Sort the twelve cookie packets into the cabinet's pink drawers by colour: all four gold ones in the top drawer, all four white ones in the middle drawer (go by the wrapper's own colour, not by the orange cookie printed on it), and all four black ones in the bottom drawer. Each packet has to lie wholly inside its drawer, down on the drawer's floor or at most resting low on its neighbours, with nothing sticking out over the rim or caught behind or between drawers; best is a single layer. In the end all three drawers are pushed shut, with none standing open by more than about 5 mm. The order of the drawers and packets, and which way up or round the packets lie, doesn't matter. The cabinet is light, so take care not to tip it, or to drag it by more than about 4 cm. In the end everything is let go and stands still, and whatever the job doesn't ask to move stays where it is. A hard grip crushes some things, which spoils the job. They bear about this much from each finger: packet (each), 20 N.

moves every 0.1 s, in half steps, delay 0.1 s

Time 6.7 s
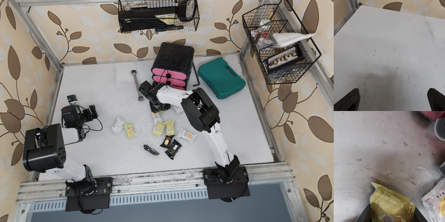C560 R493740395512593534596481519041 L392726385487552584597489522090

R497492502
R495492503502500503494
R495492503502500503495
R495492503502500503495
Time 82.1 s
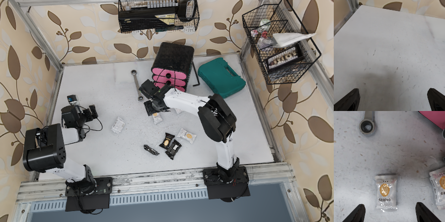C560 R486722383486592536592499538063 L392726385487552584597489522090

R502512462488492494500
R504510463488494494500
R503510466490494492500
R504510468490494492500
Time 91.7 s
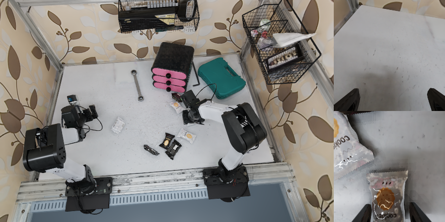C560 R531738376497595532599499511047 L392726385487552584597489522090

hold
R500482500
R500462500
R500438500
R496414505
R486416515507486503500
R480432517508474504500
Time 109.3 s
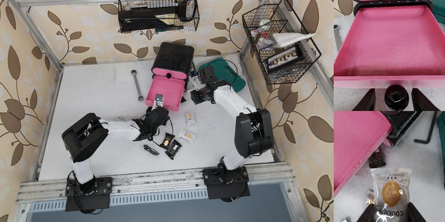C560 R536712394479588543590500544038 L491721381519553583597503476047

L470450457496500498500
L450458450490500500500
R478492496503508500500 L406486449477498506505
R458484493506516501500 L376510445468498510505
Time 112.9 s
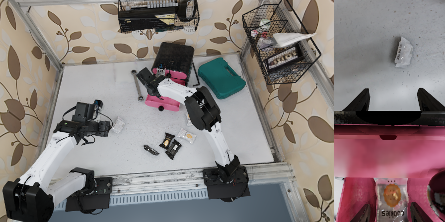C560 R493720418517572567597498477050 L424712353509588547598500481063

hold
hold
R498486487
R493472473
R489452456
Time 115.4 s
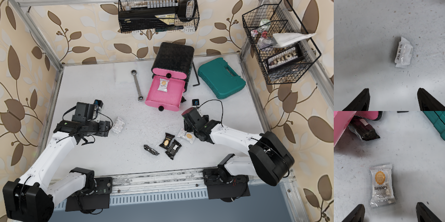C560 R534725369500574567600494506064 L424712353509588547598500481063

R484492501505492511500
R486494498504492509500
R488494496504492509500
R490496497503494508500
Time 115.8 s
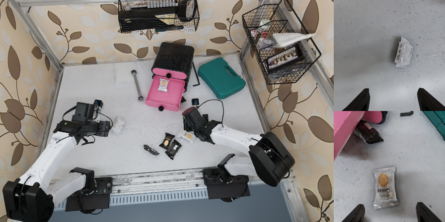C560 R533724370497573568600496508064 L424712353509588547598500481063

R493496500502496506500
R496500501
hold
hold
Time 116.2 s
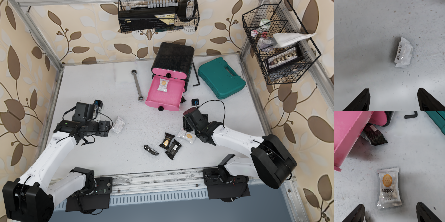C560 R531724370493572569599499511064 L424712353509588547598500481063

hold
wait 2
R499518508
R497536517
R494556523
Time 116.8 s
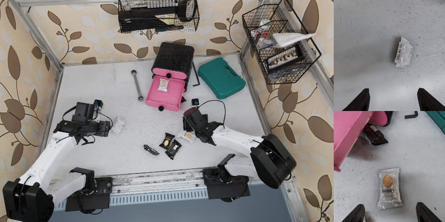C560 R531725370493572569599499510064 L424712353509588547598500481063

R492564527
R487552531
R484538533506498505500
R483524531509498506496
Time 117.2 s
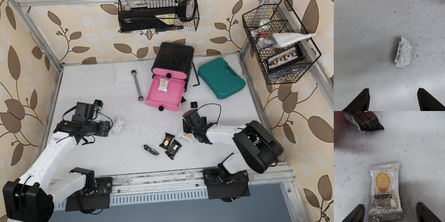C560 R532736372496575566599496510064 L424712353509588547598500481063

R485520528509498506500
R488510518506498505493
R492504513504500502494
R493498507502500503493
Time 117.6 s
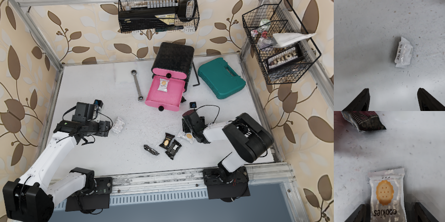C560 R531740375495573568599498510060 L424712353509588547598500481063

R493502505501500502494
R495502503500500500493
R497504502500500500495
R498502501500500500494
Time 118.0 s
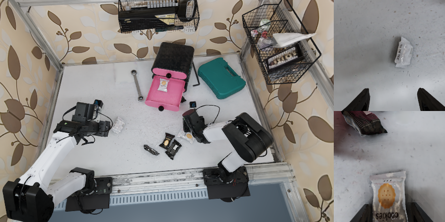C560 R531740376494572569599499510049 L424712353509588547598500481063

R497500502
R497498502500500500495
hold
R500498503500500500495
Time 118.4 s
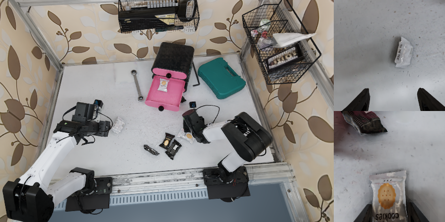C560 R531740376494572569599499510043 L424712353509588547598500481063

hold
R498498501500500500495
hold
R500500500500500500494
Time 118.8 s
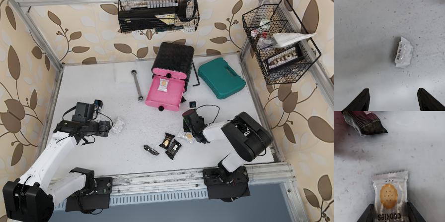C560 R530740376494572569599499510038 L424712353509588547598500481063

R502500499499500498495
hold
hold
R502490499500500500495
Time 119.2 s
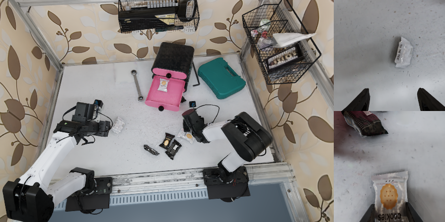C560 R530740377494572569599499510034 L424712353509588547598500481063

R502480499500500500495
R500460500500500500493
R498444501501500502495
R500430500501500502495
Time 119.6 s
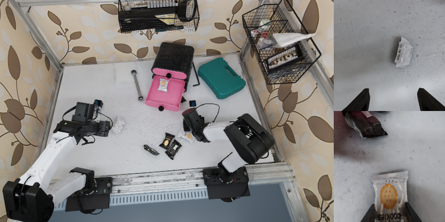C560 R530737377494572569599499510032 L424712353509588547598500481063

R505426494499500498507
R508440490
R508454487494500495500
R511482488492500496500
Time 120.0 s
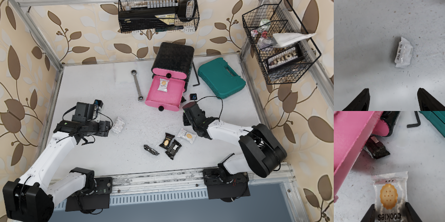C560 R529724378492570571599501510032 L424712353509588547598500481063

R511498488492500496500
R509500491
R503496493
R500492497
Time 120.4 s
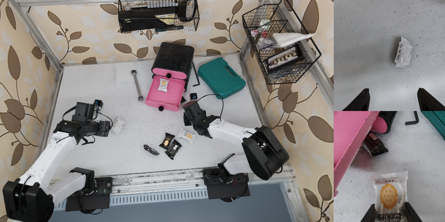C560 R530724377494573568599498510032 L424712353509588547598500481063

R497490500
R498490501
R498494501
R498496501
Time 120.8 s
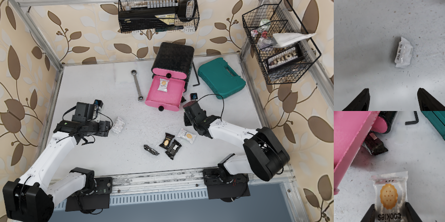C560 R530723376494573568599499510032 L424712353509588547598500481063

hold
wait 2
R495480506502504499500
R491462511503508500500
R482426523504516499500
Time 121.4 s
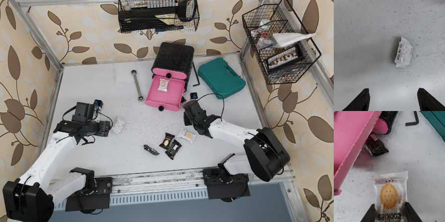C560 R530721377493573569599499510032 L424712353509588547598500481063

R480406527505522497500
R470400533504528495500
R470410538501532492500
R467454543496534488500
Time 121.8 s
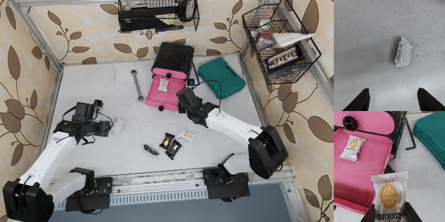C560 R522701384496567574600504502032 L424712353509588547598500481063

R465486547495532486500
R454532557495532486500
R446558565499534488500
R456572565503530490500
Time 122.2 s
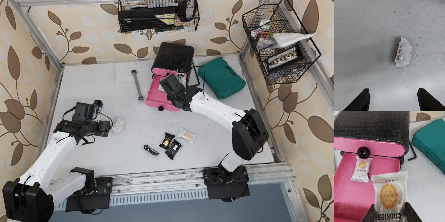C560 R513696395507568573599502489032 L424712353509588547598500481063

R470576562504524492500
R494568558507518495500
R505560563509512499500
R512554562509510499500
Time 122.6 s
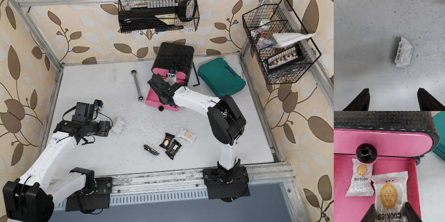C560 R507707402516569571598497481032 L424712353509588547598500481063

R516554562508508497500
R513550550505504497500
R506544540
R503536532
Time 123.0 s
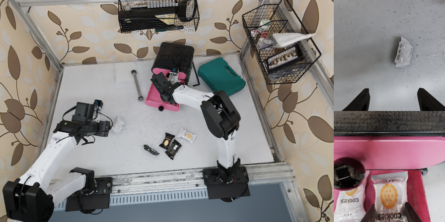C560 R509715411518567572597499476032 L424712353509588547598500481063

R502538530
R501534522
R500528514
R500520510
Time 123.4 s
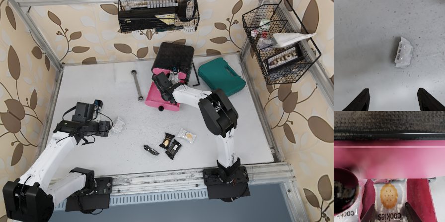C560 R510718415518566573597499476032 L424712353509588547598500481063

R497518507
R499518506499498496514
R499518506499498496511
R501516504499500496506
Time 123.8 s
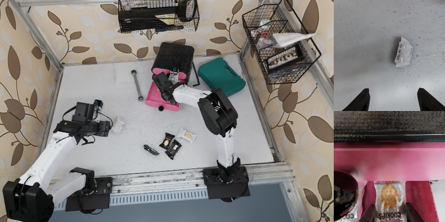C560 R509718415518566573597500476036 L424712353509588547598500481063

R504512502
R503506500
hold
hold
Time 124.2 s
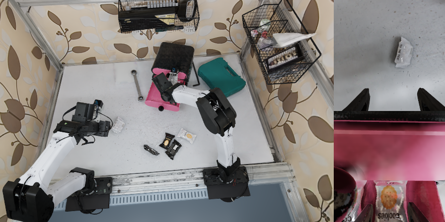C560 R509720416518566573597498477043 L424712353509588547598500481063

hold
hold
hold
hold
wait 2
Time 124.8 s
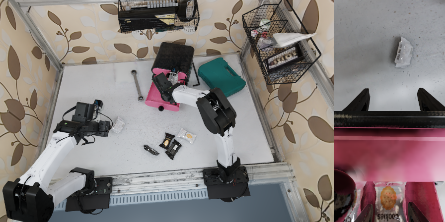C560 R509720416519566573597498477043 L424712353509588547598500481063

R499484488
R497468478
R492448457
R489428439
R483406414500492503500
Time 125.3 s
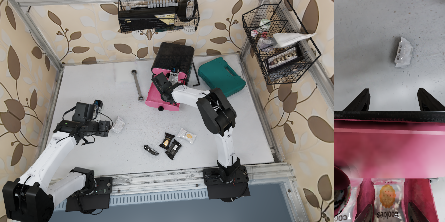C560 R510719414521566572597495476043 L424712353509588547598500481063

R486398397498486504500
R512414384489470498500
R534442374477454492500
R544474371468440486500
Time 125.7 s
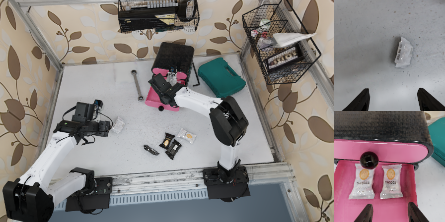C560 R507704403515565574598498482043 L424712353509588547598500481063

R537488376465430485500
R531512381462424485500
R526530384462420485500
R526552387461420483508
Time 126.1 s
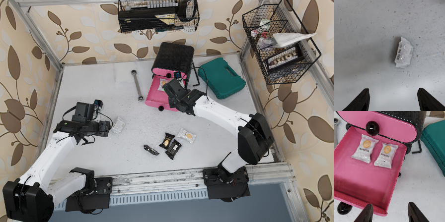C560 R515699384497575566598491515043 L424712353509588547598500481063

R524564388462418485508
R521574387462418488511
R519578389463416489507
R516578391464418491509
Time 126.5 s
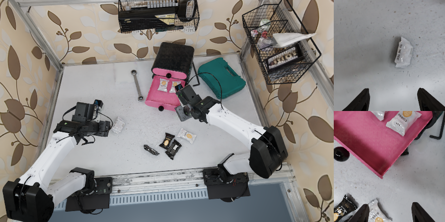C560 R521708371484586549587488549055 L424712353509588547598500481063

R516578394465418493506
R511566404469428497506
R508554414473436500500
R501536431480450502500
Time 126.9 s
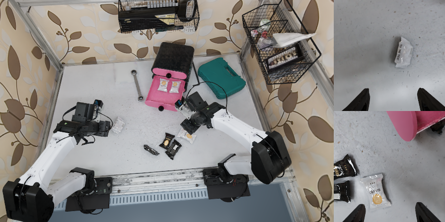C560 R525718360479593531568491573063 L424712353509588547598500481063

R497524443483462504500
R496514456487476506500
R496510463490484507500
R497508468490490507500
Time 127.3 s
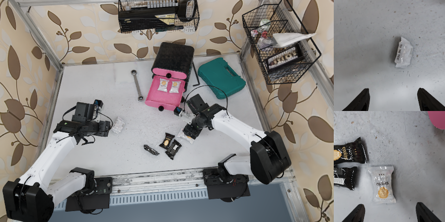C560 R526722355476595521553495585064 L424712353509588547598500481063

R498506470490492507500
R497504471492494506500
R497504471492494506500
R497502475492496506500
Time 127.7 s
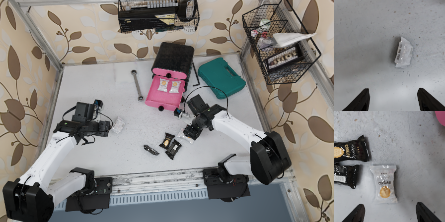C560 R526723354474595519551497586064 L424712353509588547598500481063

R499502484493498505500
R498502490
R499502496
hold
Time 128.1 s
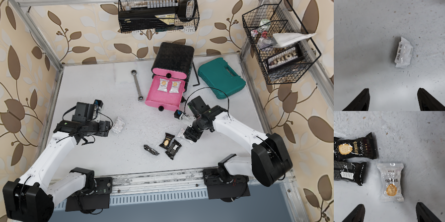C560 R526723351472595515550501587064 L424712353509588547598500481063

hold
hold
R496518505
R494538509
R491560511
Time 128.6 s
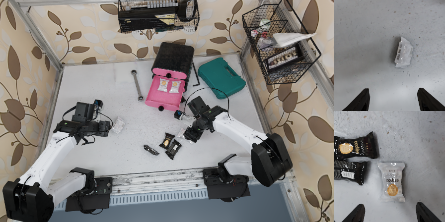C560 R526724351472595515550501587064 L424712353509588547598500481063

R487570516
R483562521
R480550527510502503500
R480536527511500505496
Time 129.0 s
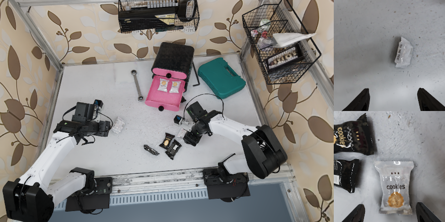C560 R526735350474596512550503587064 L424712353509588547598500481063

R480530524510500503500
R485520520507502503493
R489510515507502503494
R492504513506502501493
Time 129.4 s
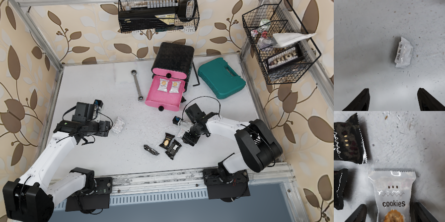C560 R524740352472595514549502587058 L424712353509588547598500481063

R494504509504502499494
R495504506503502500493
R495504506503502500495
R498504504502502499495
